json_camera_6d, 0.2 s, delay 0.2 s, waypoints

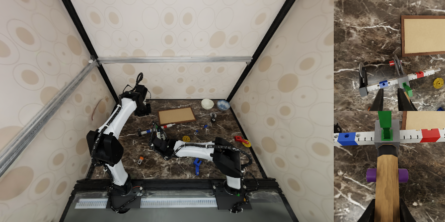R -45 217 760, -22 1 97, 96 -19 22, 28. L -142 21 742, 10 36 93, 98 -17 -3, 21. Camera 799, 0 -63 -77
{"right": {"position": [-0.045, 0.217, 0.760], "rotation": [-0.191, -0.981, -0.032, 0.956, -0.194, 0.221], "gripper": 0.028}, "left": {"position": [-0.142, 0.021, 0.742], "rotation": [-0.150, -0.917, 0.369, 0.984, -0.174, -0.034], "gripper": 0.021}}

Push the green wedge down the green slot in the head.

{"right": {"position": [-0.040, 0.222, 0.765], "rotation": [-0.216, -0.976, -0.039, 0.956, -0.220, 0.193], "gripper": 0.000}, "left": {"position": [-0.142, 0.019, 0.738], "rotation": [-0.149, -0.924, 0.352, 0.983, -0.176, -0.048], "gripper": 0.020}}
